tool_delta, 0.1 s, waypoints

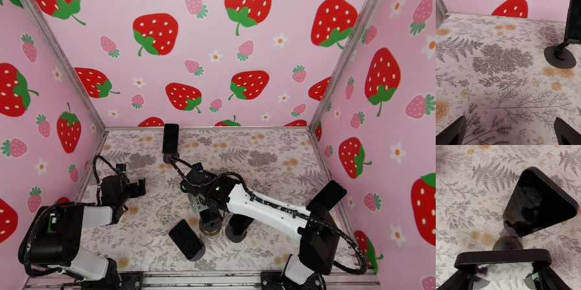R -51 734 365, -18 87 46, 92 -1 38, 72. L -375 847 496, 0 53 85, 100 -6 4, 96. Camera 917, -1 77 64, 100 1 0

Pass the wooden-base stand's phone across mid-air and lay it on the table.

R501498496502502500458
